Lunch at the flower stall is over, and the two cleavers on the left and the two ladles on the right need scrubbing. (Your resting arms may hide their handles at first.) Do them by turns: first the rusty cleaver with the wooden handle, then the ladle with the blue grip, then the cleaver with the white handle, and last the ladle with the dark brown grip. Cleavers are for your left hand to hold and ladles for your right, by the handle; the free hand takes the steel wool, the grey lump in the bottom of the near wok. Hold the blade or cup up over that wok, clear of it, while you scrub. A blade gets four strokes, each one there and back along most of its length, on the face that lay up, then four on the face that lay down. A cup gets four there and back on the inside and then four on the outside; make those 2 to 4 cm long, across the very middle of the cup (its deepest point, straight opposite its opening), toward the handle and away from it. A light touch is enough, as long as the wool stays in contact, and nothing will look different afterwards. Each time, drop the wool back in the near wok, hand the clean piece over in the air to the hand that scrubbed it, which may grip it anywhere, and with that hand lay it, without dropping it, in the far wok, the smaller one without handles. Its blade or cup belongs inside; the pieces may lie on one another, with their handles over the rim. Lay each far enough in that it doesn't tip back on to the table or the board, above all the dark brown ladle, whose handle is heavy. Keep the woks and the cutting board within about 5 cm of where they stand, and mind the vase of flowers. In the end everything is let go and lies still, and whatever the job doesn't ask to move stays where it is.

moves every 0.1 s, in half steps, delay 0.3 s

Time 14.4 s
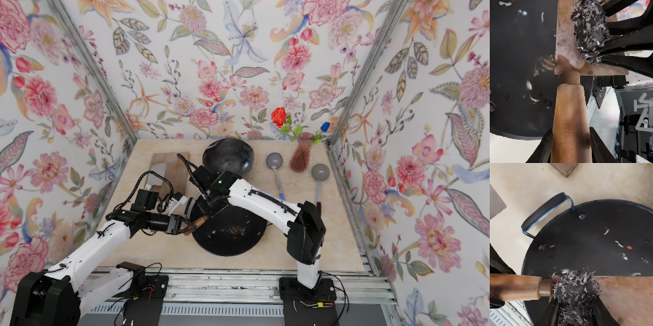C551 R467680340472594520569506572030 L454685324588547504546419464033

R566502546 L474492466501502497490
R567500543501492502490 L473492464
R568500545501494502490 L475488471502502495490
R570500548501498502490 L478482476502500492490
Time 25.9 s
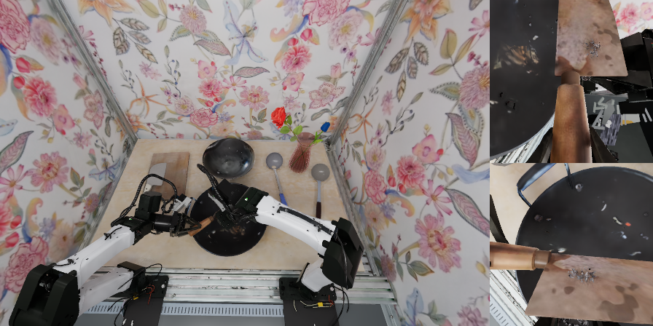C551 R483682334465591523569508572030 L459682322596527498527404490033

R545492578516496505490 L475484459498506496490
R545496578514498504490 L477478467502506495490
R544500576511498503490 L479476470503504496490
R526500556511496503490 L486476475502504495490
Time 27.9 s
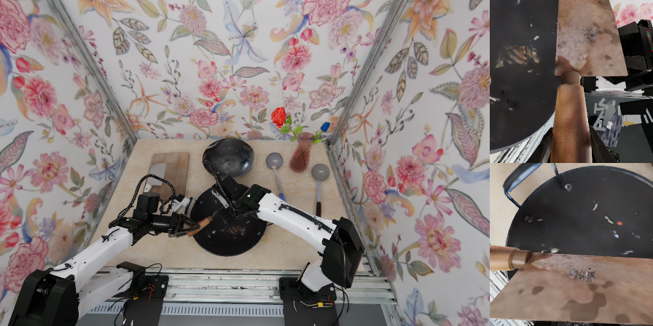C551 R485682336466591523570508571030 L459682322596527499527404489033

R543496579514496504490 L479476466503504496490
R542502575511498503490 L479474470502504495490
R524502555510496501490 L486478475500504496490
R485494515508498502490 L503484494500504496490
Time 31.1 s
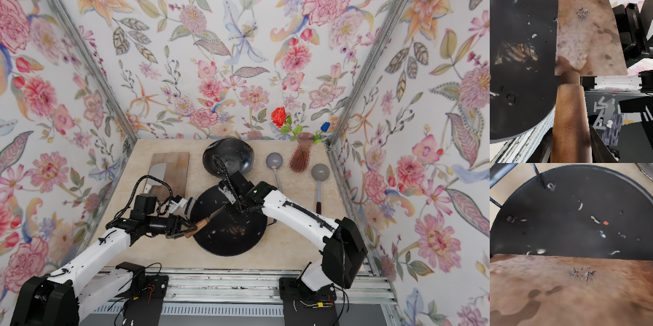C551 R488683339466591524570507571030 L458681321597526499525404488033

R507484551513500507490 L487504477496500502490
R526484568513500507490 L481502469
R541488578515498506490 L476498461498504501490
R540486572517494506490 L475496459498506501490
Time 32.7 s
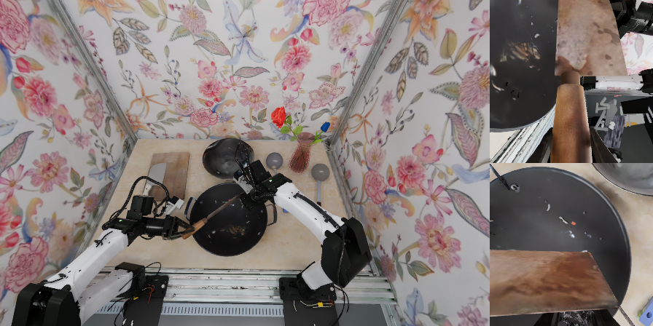C551 R502685352465590527571506570030 L455680319596527500527405487033

R513498495 L501512511498496505490
R516498491 L500510509500496504490
R518494490 L499508510500496504490
R519494489 L498508508500496504490
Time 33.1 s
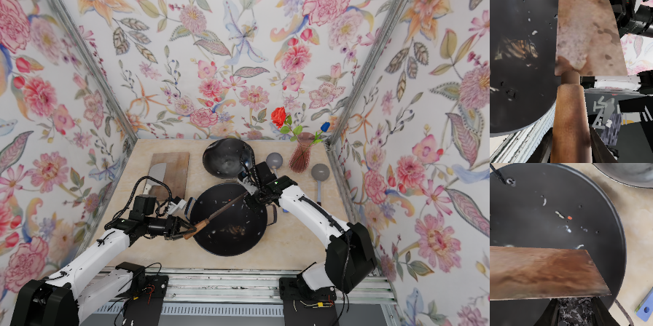C551 R506685351465589528571507570030 L457681319596526498526404489033

R515496490 L498508508500496504490
R509500491 L499506507501496506490
R505502493 L498506505
R505504493 L499504503
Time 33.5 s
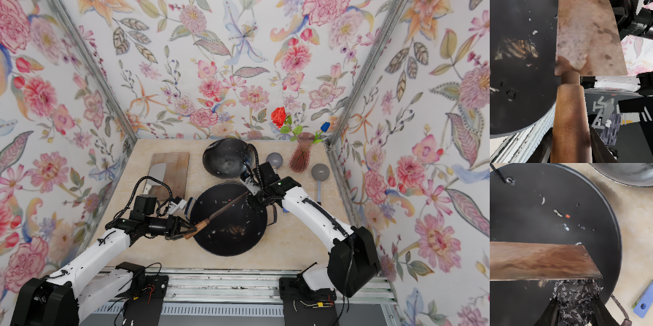C551 R508684350464589529571506570030 L457681319596526498526404489033

R506504494
R504504495
R504502495
R503502496
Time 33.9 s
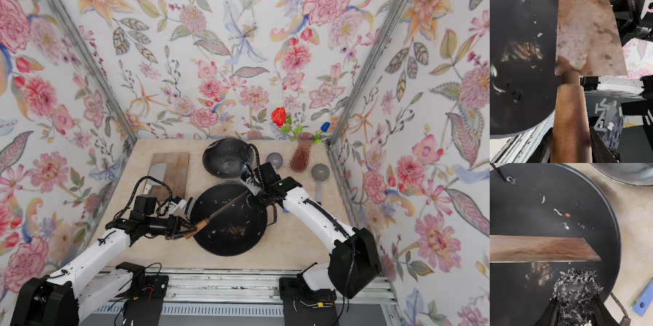C551 R508684350464589529571506570030 L456682320596529500528405490033

hold
hold
hold
hold
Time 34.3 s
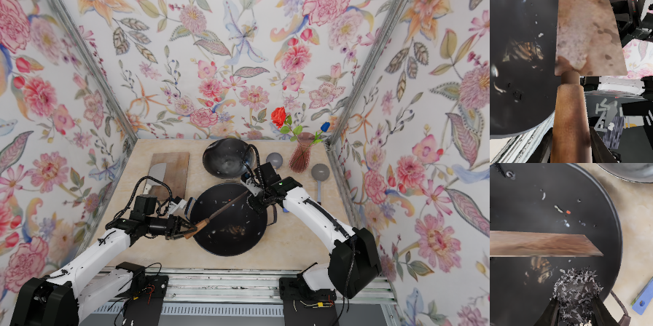C551 R509684349465590527570506571030 L457682320596529500529405490033

hold
hold
hold
R491510496499500498490 L495496512499492498490
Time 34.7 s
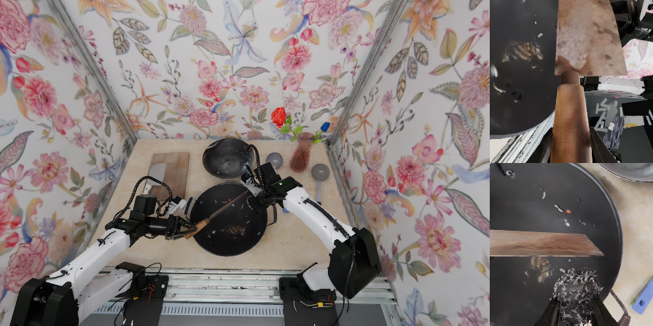C551 R509684349465590527570506571030 L457682320596529500529405489033

R482520492498502496490 L488494523498484496490
R468536488495502491490 L481490540500472496490
R456552486492502486490 L476490552501464493490
R447564491489504481490 L477484563502458492490
R445570496487508477490 L480478568504456491490
R443564504488510475490 L482468576508456489490
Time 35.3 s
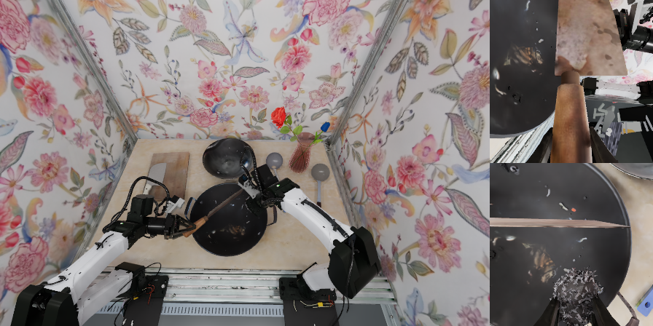C551 R506686347466591525569506572030 L455681322596527507528404493033

R438552511491510475490 L484464582509454488490
R439550513492510477490 L486460586512452489490
R444556506491510475490 L486456586514450488490
R455558502491508475490 L488452586516450487490
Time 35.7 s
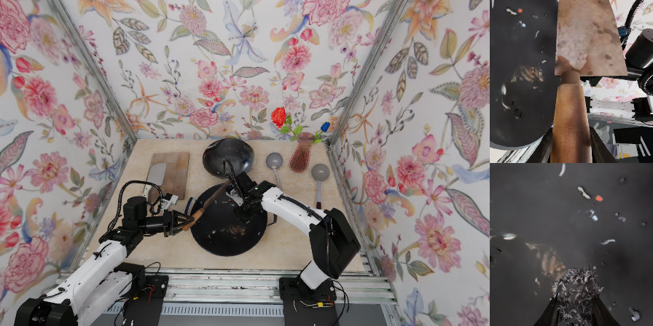C551 R497698344476596515568505573030 L453679329594524523525403500033

R461558499491508475490 L488452586517452486490
R479548500495508482490 L489452588517452486490
R492538502498508488490 L487450587517450486490
R504524503501506490490 L486446586520450487490
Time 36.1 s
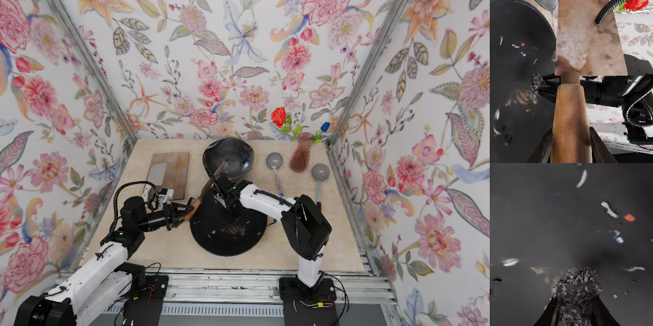C551 R486707345485598510569503573030 L452676338589520541520402504033

R503516505503504494490 L485440584522450486490
R503516505503504494535 L484436587524450485490
R502516504501504493535 L484428587524450482490
R505506502501504493528 L484420587526452481490
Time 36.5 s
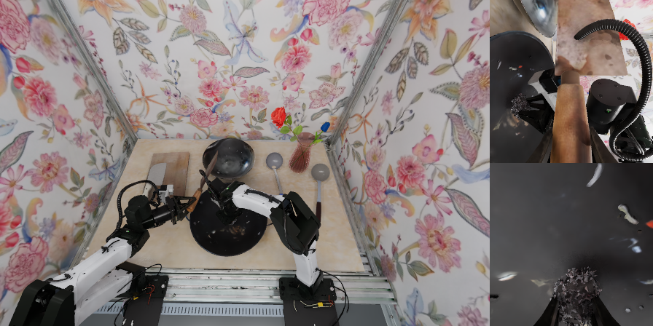C551 R484711344489599508570502571030 L453675346582517554516402508033

R506496499501504493500 L483410585530452479490
R507472496501502493500 L484406582531452478490
R507450496502502495500 L484408579531454478490
R505432504498506505500 L484412575530456476490
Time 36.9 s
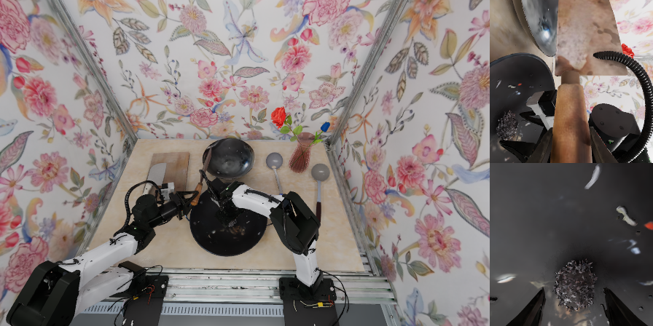C551 R484711345489599508570502571064 L454676354573517566512401512033

R503422510495512516500 L482414571530456476490
R501416522491518530500 L482416567529458475490
R498414533488522541500 L485416563529458475490
R492416539487524546500 L485418561527460474490
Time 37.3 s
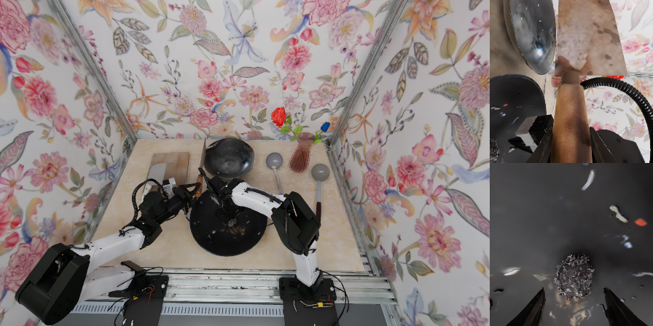C551 R484706345490599507571502570064 L456673362564513576507401511033

R484418541483522548500 L486420558527462474490
R477418545484520550500 L484424554527464474490
R472416549483520553500 L485428552524464473490
R472422552482520554500 L485432547522466474490
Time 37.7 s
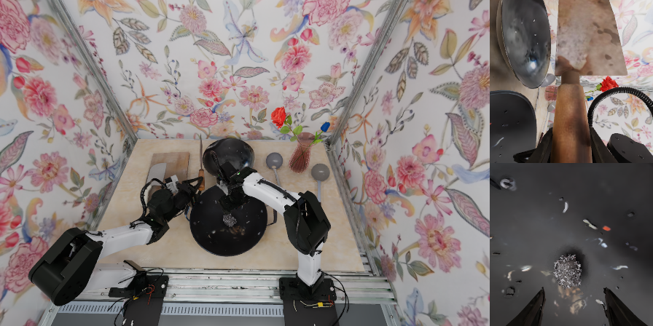C551 R486696352474596505577518561064 L458672368556508583501400510033

R470426553482520554500 L486432544521466472490
R466434555479520553495 L486436544521468472490
R465442561479520553495 L486440542520468473490
R462442564479520553495 L487444539520470473490
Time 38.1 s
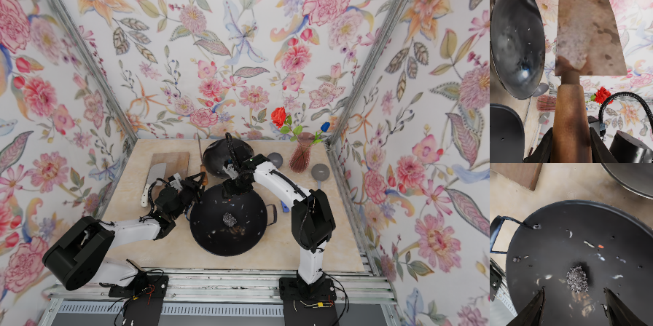C551 R485685361452588504577540549064 L460671373548504588495400508033

R463440566482520554500 L488446536518472474490
R462436567483520555500 L490446535518472474490
R462436567483520555500 L491448533516474475490
R465450549489512543500 L487450526516476480490
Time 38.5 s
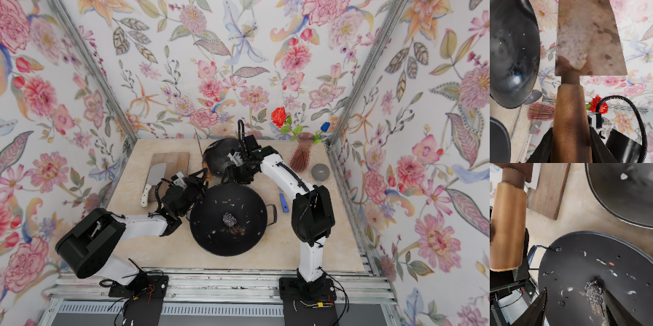C551 R482677371433575504571562534058 L462670377541501591488401507033

R466452546488512541500 L486452524516478480490
R468452545490512540500 L487454526514478481490
R471458543491512537500 L488456525514480481490
R475466541491512537500 L492456523513480482490
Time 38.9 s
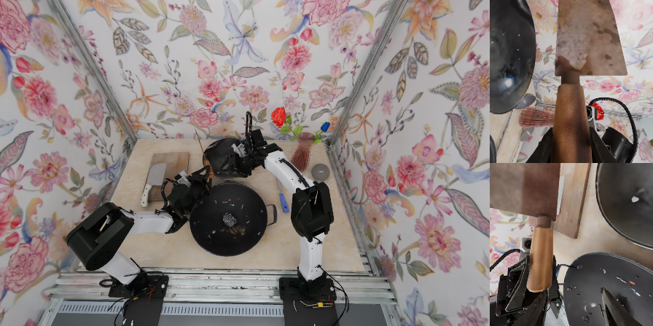C551 R479670380419558507558579520057 L464669380536499593483402505033

R478478535491510533500 L491458521514482483490
R481484531489508529500 L490460519514482483490
R481482529492508527500 L487464518513482486490
R485486522495506521500 L486464517513482486490
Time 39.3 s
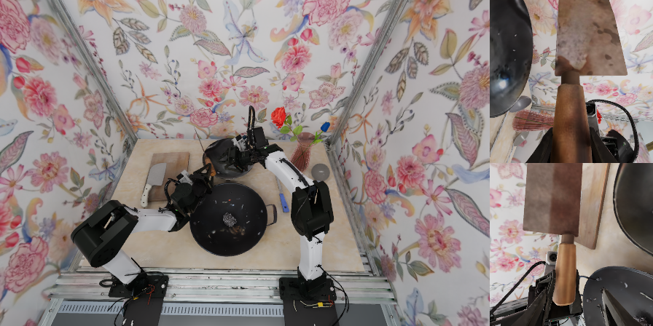C551 R476665385411544511546588512057 L466668382534497594479402504033

R486490519495506519500 L487462518513484486490
R486488519495506521500 L490460519513484486490
R484488520496506523500 L492460518513484486490
R485492518497504520500 L491462516511484487490
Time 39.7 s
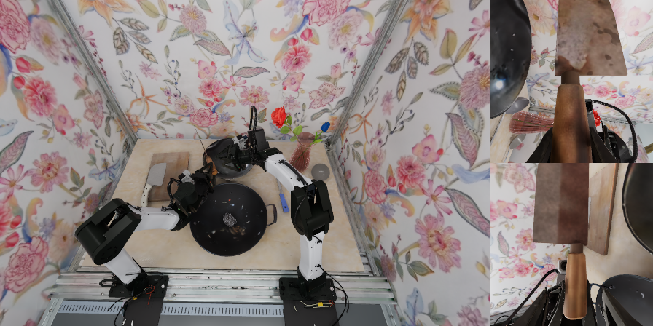C551 R474663387408537513538592507057 L467668383532497595478403504033

R487490514501502513500 L489466513509486488490
R490492510501500511500 L484470513510486490490
R493498508501500506500 L482474512509486491490
R495504507 L482474512509486491490
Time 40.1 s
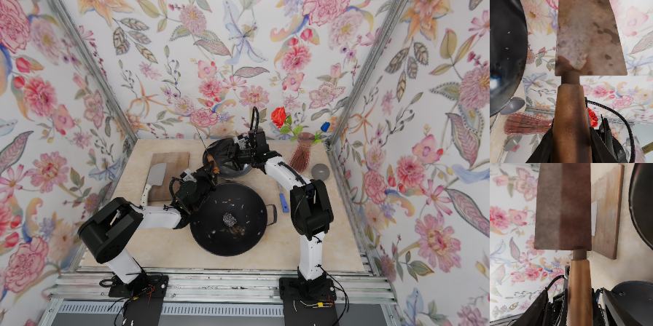C551 R473662389406530516531595502057 L468666384531495595476403503033

R496506505 L482474512509486491490
R497508504 L483476511510488492490
R498506501 L488480507508490493490
L492486502506494494490
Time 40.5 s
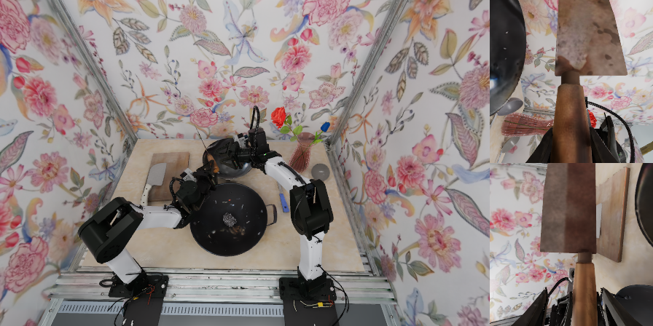C551 R472661390405528517528596503057 L468666385530494595475403502033

L496492500
hold
hold
L504506500
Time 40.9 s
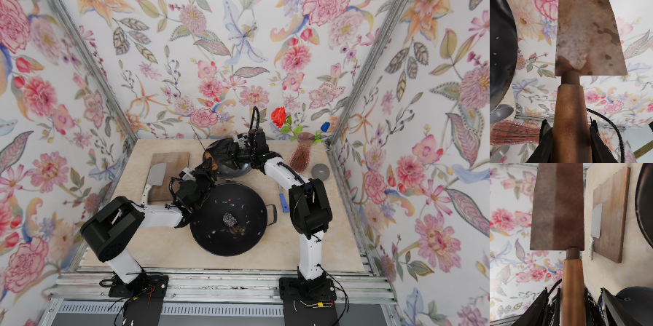C551 R472662391405527517528596503057 L466663386524490597472404497033

L504506500
L504504500
L504502500
L504502500
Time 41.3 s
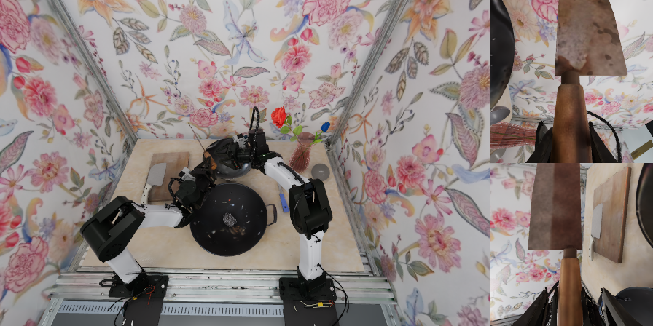C551 R472662391405527517528596503057 L465662386523489597471404496033

L504502500
L502502499
L502504499
L502504499
hold
L500504500
hold
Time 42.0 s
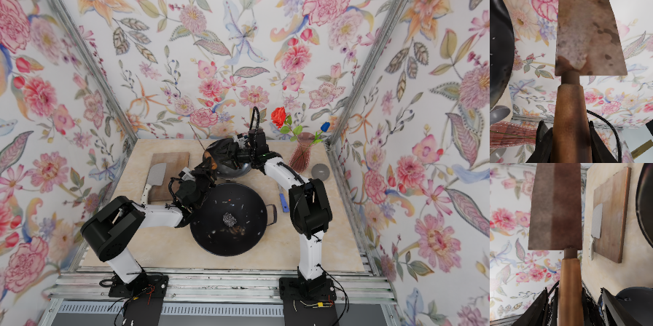C551 R472662391405527517528596503057 L466662386524489596471404496033

R479506507499500503500
R457510513
R439514518
R427506517
R437488519506502506500
R446484514507502505500 L504496498
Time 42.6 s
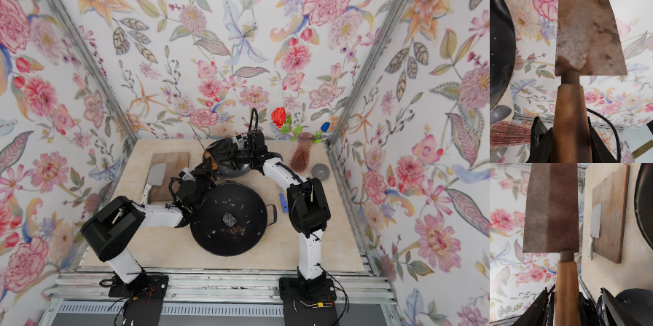C551 R468666391405528515528596500057 L466663386524490597472404497033

R466484512506504503500 L504494498
R477480508506502503500 L501494497
R484476504506502503500 L501494497
R483476502506500503500 L502494499
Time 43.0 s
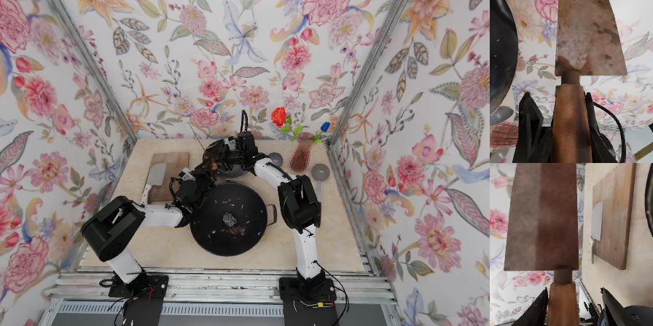C551 R462668393405527515527596500057 L466663386524491597472404498033

R483478502506500503500 L499496498
R483478502506500503500 L499496498
R488482502505500504460 L497496499
R496490505504502503460
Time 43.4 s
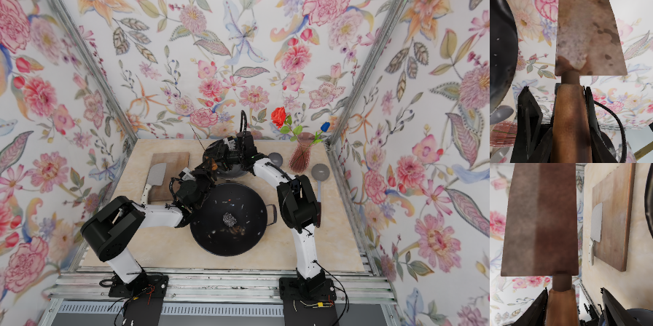C551 R461667393405527516527596500057 L466663386524491597472404498033

R504500507500504500462 L497496499
R504502507500502500463
R503502505500502500463
R503500505 L498498501500500500524
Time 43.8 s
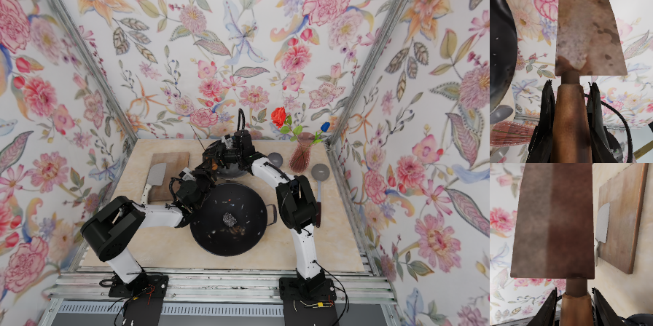C551 R459665393404525515526597503039 L466663386524490597472404497033

R503502505 L498498501500500500524
R502500504 L498498501500500500523
R502502504 L500498500500500500523
L500498500500500500523
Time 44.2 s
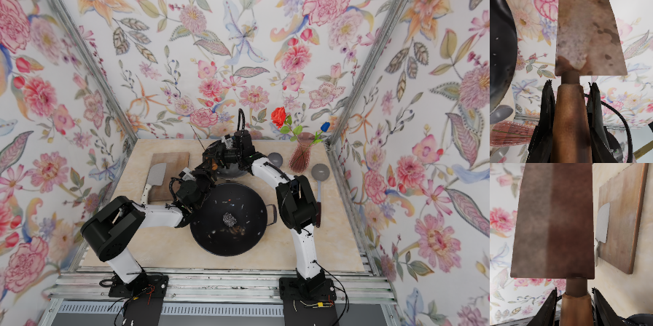C551 R459665393404525515526597503039 L466663386524490597472404497033

L500496500500500500522
L500498500500500500522
L500498500500500500522
L500498500500500500522
L500498500500500500523
L500498500500500500522
L497498490500500500522
L494500481500500500522
R511504503502500492490 L489504460500500500522
R521508505505498484490 L485506444500500500522
R538514511510496472490 L491512434491504509522
R561518528516498464490 L502518433486510519522
R582532546525504454490 L512536434473514533522
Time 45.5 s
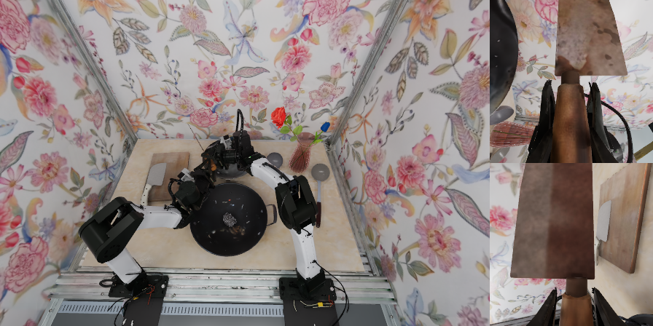C551 R457665391404525513526597503039 L464663384523491597472404497033

R601554563529510445490 L517562436464516547522
R607568553526508440473 L516578446457514551500
R582554512527492442472 L513618457446510559500
R556520481530478447472 L518646463436510567500
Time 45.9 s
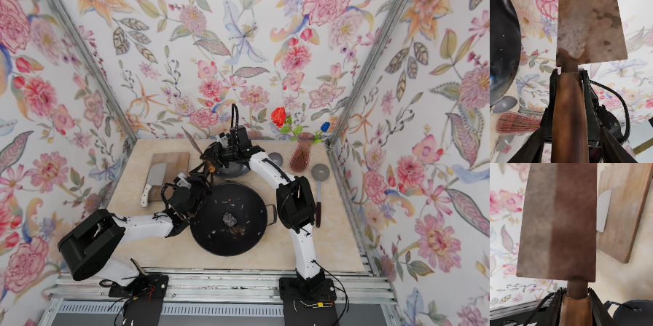C551 R459664391407537509537592511029 L465659375528493596474403500055

R544494471534470454490 L519652460436510570500
R545484482535468456490 L513650457436510570500
R550490486535470456490 L508648452437508571500
R553500489531472453490 L503646448438508571500
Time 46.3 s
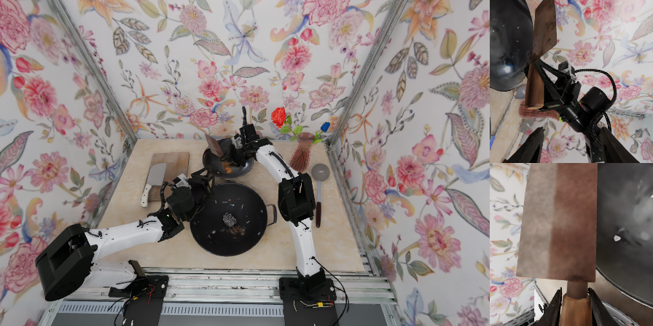C551 R476679398425564517566574512029 L469659368535508593490401512056

R558508489529474452490 L500646445438506571500
R539492492521478468490 L486640458449502560506
R536486499522480470490 L481644458448502563506
R535484501525478466490 L478642453446502564500
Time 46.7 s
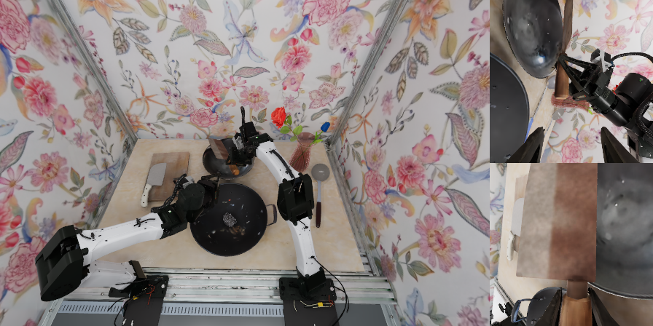C551 R484683398442579519581552527029 L476665363539532586511405530056

R540486503526478460490 L490634448444504568500
R542488502524478457490 L490632441442504569500
R536488503522478458490 L480636438441504571500
R530488501521478459490 L470636437439504572500
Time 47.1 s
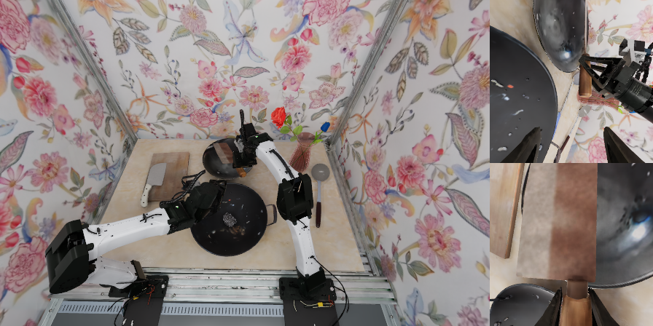C551 R492687399459588522588532535029 L480673359535551578530415542062

R522482502517480465490 L463632433440504574500
R517478502513482470490 L461626433440504574500
R507472501510484481490 L449608441452500563500
R501468497509488491490 L442602441453500565500
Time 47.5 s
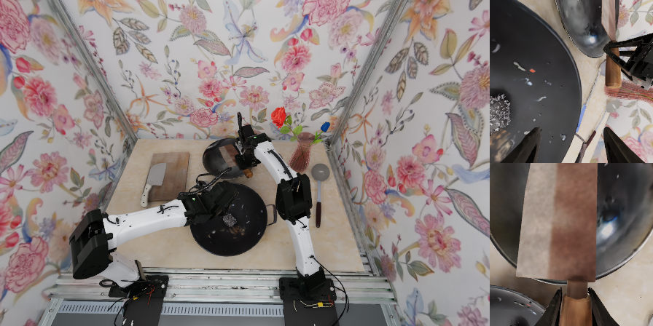C551 R499691400480594528590506543029 L488682354527572563551433555062

R495466491505490497490 L439596443455500564500
R490466490504490503490 L446588448458500560500
R487466489504490503490 L441586446459500562500
R485464490505490504490 L433582445460500561500
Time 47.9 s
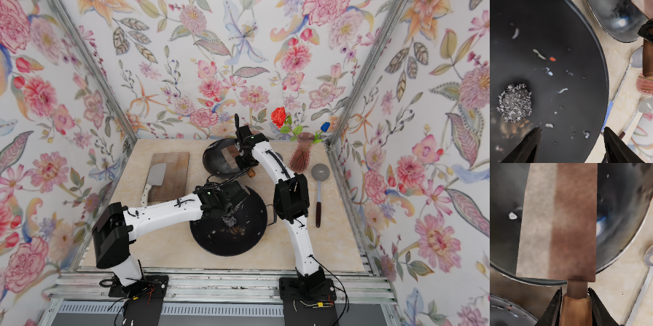C551 R501692401488595529589497546029 L491688351519583552561448560062

R486466492505492504490 L435574449460502561500
R490468494503496505490 L432572451464502559500
R494470497503498505490 L432570451463502561500
R497474499505500504490 L428568448460504563500
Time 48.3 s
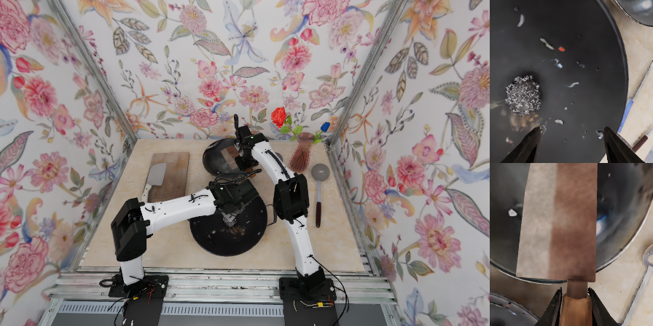C551 R501692400489595529587496548029 L493692349511590542568462563062

R499482498 L429564450463504561500
R501488497 L423558451467502557500
R501490497 L418552454473500551500
R501496497 L420548458477498545500
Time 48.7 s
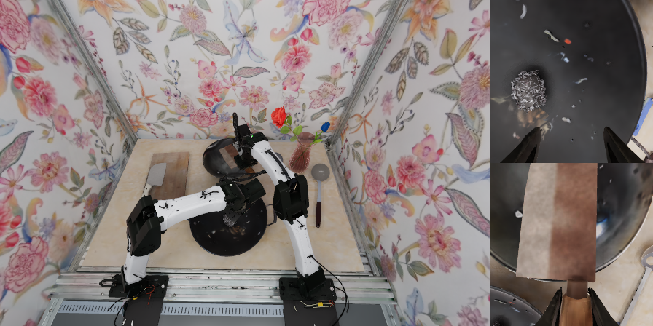C551 R500689400488595530587496549029 L495695348503594534573475563062

L424546462480498543500
R500510500 L428544464481498540500
R499510503 L432542467483498539500
R499506503 L438530470484498534500
